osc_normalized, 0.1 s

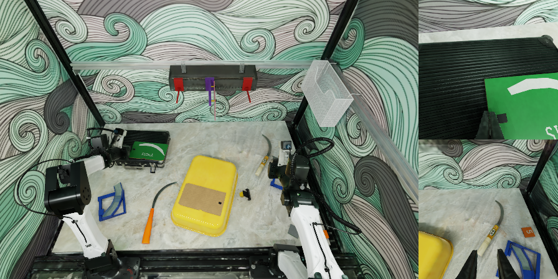R 339 -325 232, 91 0 -42, 1 -100 1, 20. L 512 346 80, 76 -26 -60, -26 -96 10, 0. Camera -126 -55 908, 64 0 -77, -1 -100 0

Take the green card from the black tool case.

[0.000, 0.000, 0.000, 0.000, 0.000, 0.000, 0.53, 0.000, -0.029, 0.000, 0.000, 0.000, 0.000, 1.00]
